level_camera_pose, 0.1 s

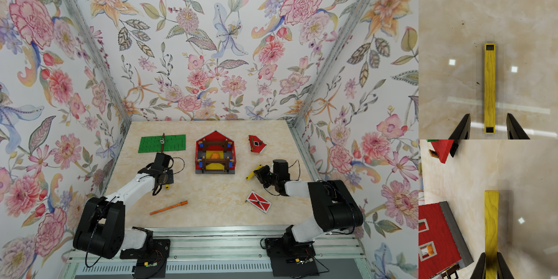R 263 841 481, -38 66 65, 44 75 -50, 10. L -218 808 431, -7 88 46, 99 0 13, 35. Camera 872, 1 76 65, 100 -1 0
R566710370462566565544575450010 L446702358493588546599500513035

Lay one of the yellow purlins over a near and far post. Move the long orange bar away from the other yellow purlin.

R565707373458558570542581458000 L446702358493588547599500514036
